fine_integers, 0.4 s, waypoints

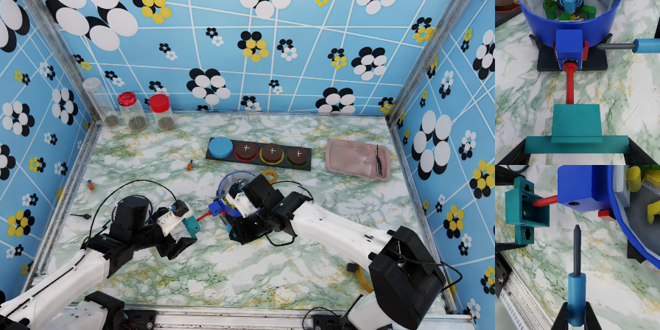R 212 4 101, 1 58 -81, 50 -71 -50, 13. L 231 143 84, 43 -63 -64, -82 -58 2, 79. Camera -93 -31 884, 56 1 -83, 2 -100 1
21160,363,10083,-24498,-6610,-2197,1311,23141,14307,8391,22514,-11574,10388,7929

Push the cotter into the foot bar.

21145,349,10073,-24505,-6591,-2191,0,24347,13659,8862,22582,-11472,10788,3844
